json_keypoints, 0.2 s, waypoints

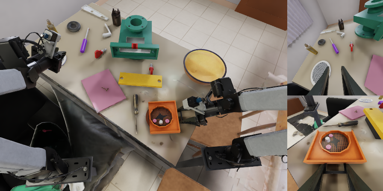R 170 -149 27, 3 84 -54, 100 -5 -4, 52. L 438 333 136, 86 -28 -42, -43 -85 -31, 30. Camera -26 46 605, 46 -7 -89, -8 -100 4
{"right": {"points": [167.2, -250.1, 91.5, 134.4, -146.9, 28.5, 206.1, -150.8, 25.8]}, "left": {"points": [334.7, 366.1, 186.9, 427.6, 311.6, 128.3, 448.8, 353.8, 143.7]}}

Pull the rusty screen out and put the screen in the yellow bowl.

{"right": {"points": [174.1, -248.5, 102.4, 164.2, -144.3, 41.8, 195.9, -146.0, 42.0]}, "left": {"points": [335.0, 365.8, 187.1, 427.8, 311.4, 128.4, 449.0, 353.7, 143.8]}}
